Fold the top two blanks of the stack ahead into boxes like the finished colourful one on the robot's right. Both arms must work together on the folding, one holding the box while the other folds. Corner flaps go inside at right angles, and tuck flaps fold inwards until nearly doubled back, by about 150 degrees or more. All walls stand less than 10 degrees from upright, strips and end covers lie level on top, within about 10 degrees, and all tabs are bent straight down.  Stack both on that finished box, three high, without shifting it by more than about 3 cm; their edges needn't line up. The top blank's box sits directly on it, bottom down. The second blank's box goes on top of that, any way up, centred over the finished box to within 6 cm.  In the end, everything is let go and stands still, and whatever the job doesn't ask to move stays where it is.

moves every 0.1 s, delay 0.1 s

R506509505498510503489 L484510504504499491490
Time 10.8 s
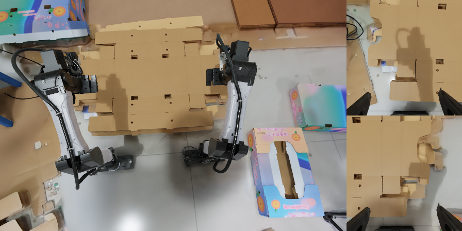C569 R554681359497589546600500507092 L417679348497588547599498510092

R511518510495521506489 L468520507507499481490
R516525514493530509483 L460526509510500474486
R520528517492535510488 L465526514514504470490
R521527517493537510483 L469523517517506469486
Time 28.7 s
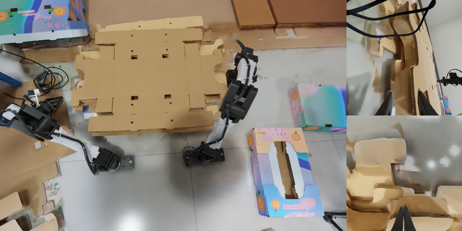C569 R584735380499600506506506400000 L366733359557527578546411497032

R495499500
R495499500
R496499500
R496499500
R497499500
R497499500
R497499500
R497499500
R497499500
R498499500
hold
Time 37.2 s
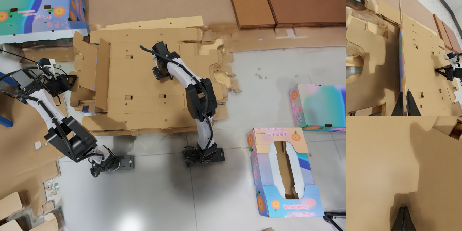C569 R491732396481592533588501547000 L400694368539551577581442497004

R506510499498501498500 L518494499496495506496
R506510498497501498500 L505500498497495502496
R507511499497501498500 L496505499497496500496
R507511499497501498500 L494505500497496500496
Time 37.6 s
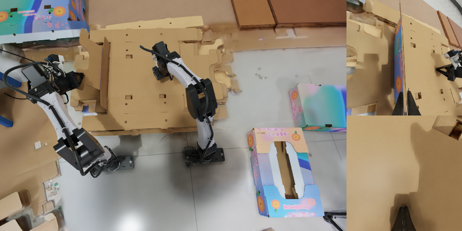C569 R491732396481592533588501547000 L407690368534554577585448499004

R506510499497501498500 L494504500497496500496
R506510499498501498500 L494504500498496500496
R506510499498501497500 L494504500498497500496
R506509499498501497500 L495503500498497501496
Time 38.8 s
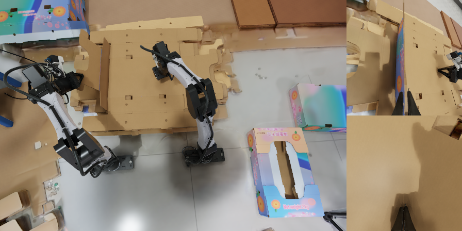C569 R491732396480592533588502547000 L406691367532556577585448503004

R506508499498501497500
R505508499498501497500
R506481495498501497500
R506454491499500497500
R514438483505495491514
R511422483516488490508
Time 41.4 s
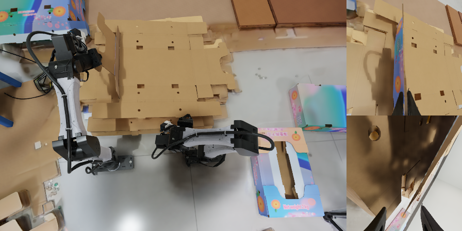C569 R526724329525555579493419559045 L430674380523565572591459508004

R491492498502500512500 L499499503
R491492498502499511500 L499498501
R493492499501499509500 L499498501
R494494499501500506500 L499498500
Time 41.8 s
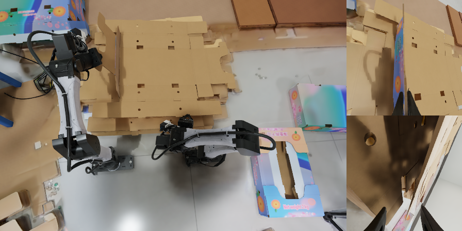C569 R526723328522556580500418557045 L430675381523565572591458508004

R495495499500500504500
R495496500
R498498500
hold
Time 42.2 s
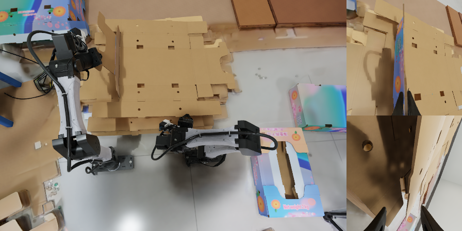C569 R524722328519556581504418556045 L430674381523565573591459508004

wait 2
R501501511
R502503522
R508505529500498495496
R514509529499496487500
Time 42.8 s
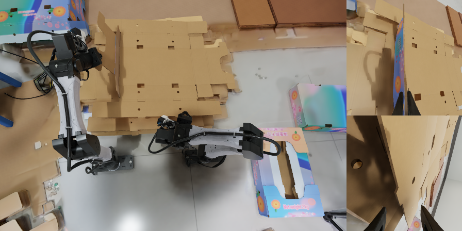C569 R521721333515557581516418555045 L430674381523565573591459508004

R516512528497494483495
R515514527496494483500
R513511516495494484485
R511507506493494485486
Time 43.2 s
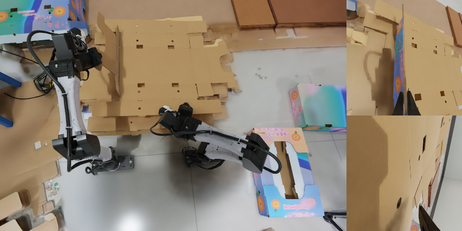C569 R523721344517554583514416552036 L430674381523565573591458509004

R507503502494495490480
R505499502495496492486
R503496502496495491479 L502500500
R503497501495494491484 L503499500
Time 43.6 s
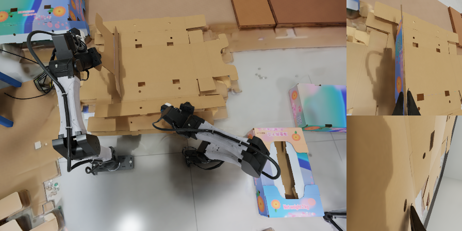C569 R525719347519554582514416552014 L429675381521566572591459511004

R502503498494493489490 L504498501501503499497
R501507497493492489491 L503497502502503500497
R500512497492493488491 L500505500503503497497
R500517497490492487491 L497514498504503495497
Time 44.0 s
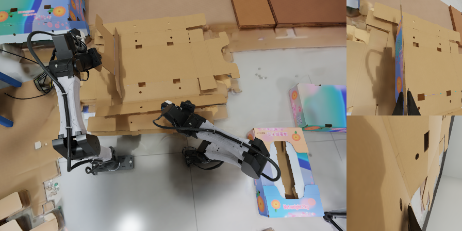C569 R526716348520552583515415550010 L429675381522565572590458510004

R498520496488492486491 L493524495503503494497
R495523495487491486491 L489525490503502494497
R494524495486491487491 L490521489505502494497
R495523495486491488491 L492519488506502494497
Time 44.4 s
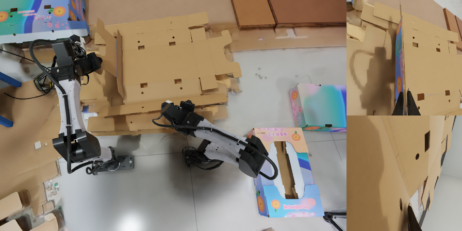C569 R527718349524553581510415552009 L427683381528561574586450508004

R495524494486491488491 L493521489505502494497
R495526493485491487491 L492524490505502494497
R496523493486491488491 L495518492503502496497
R496520493487491489491 L498512493
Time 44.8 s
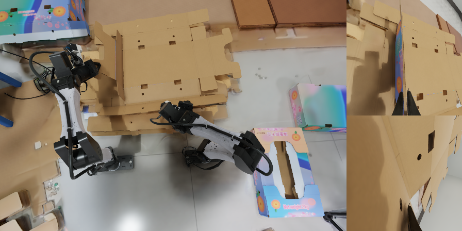C569 R526721349527555579507417555009 L424689380533554578583444504004

R497518492488490490492 L501508494499501500515
R497517492489490490491 L501507494499501501515
R497517492489490490491 L501508494498501501511
R498518492488490489491 L500511492496500500500
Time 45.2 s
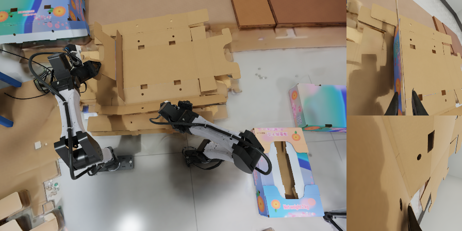C569 R526721349527556579508417556009 L424688380535551579583444500017

R498516493489491490492 L500511493496499499500
R498515493490491490491 L499509495497499499500
R498513493491491490492 L498506496498499500519
R499512494491491490492 L498503498498499500519
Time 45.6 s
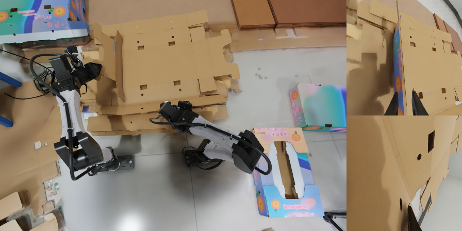C569 R526722349526557578508418557009 L424690379535552578583444501022

R499512494492491490491 L499501499499499500509
R499511495492491490492
R500511495492491490492
R500510495492491490491
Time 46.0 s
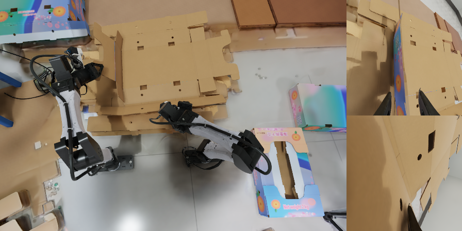C569 R526722349526558577508419558009 L424691378535553577582443502035

R500510495493491490492 L491488483
R500510495493491490491 L483476466
R500509495493491489491 L490478461508493502500
R500509495493491489492 L502482468518488505500
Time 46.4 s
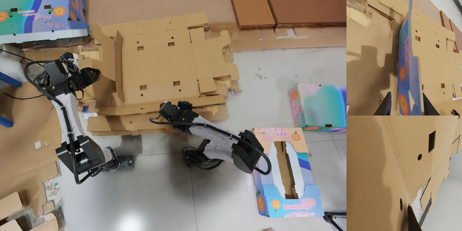C569 R526722349526558577508419558009 L420690371532556576581443508035

R500509495493492489492 L513501466516484503507
R500509495494492489491 L511518466510479498507
R500509495494492490491 L508524469508476497507
R500509495494492490492 L504523469509473496500
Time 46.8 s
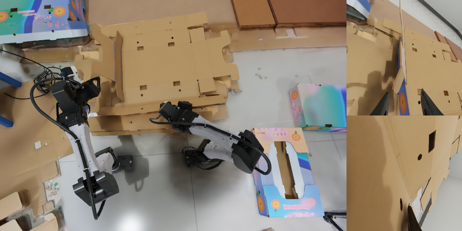C569 R526723349526558577508419558009 L424688358516538591585448507042

R500509495494492490491 L497515481505479496500
R500509495494492490492 L490509493501484496500
R500509495494492489491 L489506503499490497500
R500509495494492490492 L494507503498495498500
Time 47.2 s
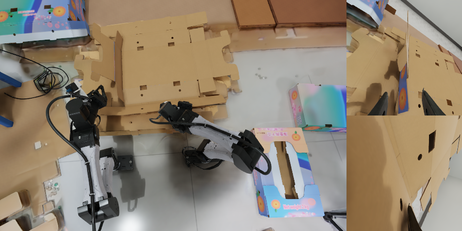C569 R526723349526558577508419558009 L426690351500530596583446517044

R500509495494492490492 L498505503498498498500
R500509495494492489492 L500505503
R500509495494492490492 L500504503
R500509495494492490492 L500503502
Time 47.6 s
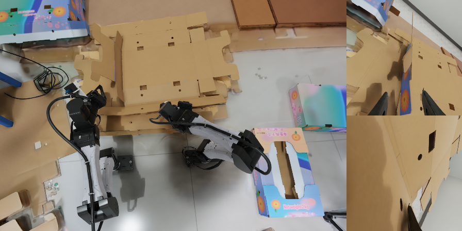C569 R526723349526558577508419559009 L424691351497531595581445520044

R500509495494492490491 L501502501
R500509495494492490491
R500509495494492489491
R500509495494492489492
R500509495494492490491
R500510495494492490514
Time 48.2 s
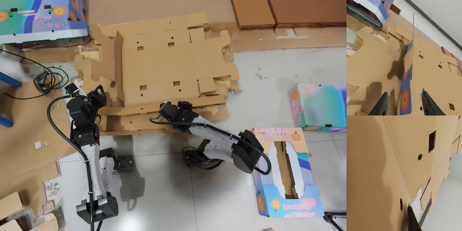C569 R526723349526559577508419559009 L424692352498531595581445520044

R500511495494492489500
R500510496495493491511
R503497503503500498500
R503490496506497500500
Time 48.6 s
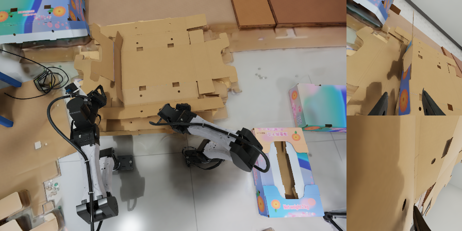C569 R525727347524564573497425566025 L424692352498531595581445520044

R503484489508494503500
R502480483509491504500
R502475483510491506500
R502473485512494509500
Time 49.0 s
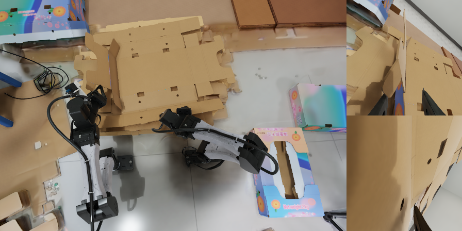C569 R524725341516563576490425565026 L424692352497531595581445520044

R501471485513495511500
R501455496512500511488
R503439508511506512489
R502422516512509513480
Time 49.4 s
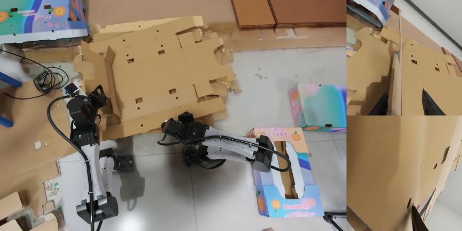C569 R524720334505563577479425563018 L424692352497531595581445521044

R503418518512510514485
R500434530510520525500
R498454538506527531500
R498467543504533536500
